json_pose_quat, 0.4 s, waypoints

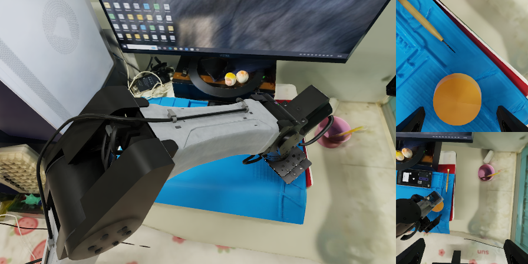R 273 -295 297, 46 0 -89, 0 -100 -1, 95. L 298 -158 30, 25 -29 -92, -77 -64 -1, 86. Camera 39 -3 542, 53 7 -84, 6 -100 -4
{"right": {"position": [0.273, -0.295, 0.297], "rotation": [0.002, -0.971, 0.003, -0.238], "gripper": 0.095}, "left": {"position": [0.298, -0.158, 0.030], "rotation": [0.080, 0.888, -0.418, 0.177], "gripper": 0.086}}

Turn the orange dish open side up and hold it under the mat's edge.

{"left": {"position": [0.306, -0.166, 0.015], "rotation": [0.089, 0.887, -0.412, 0.189]}}
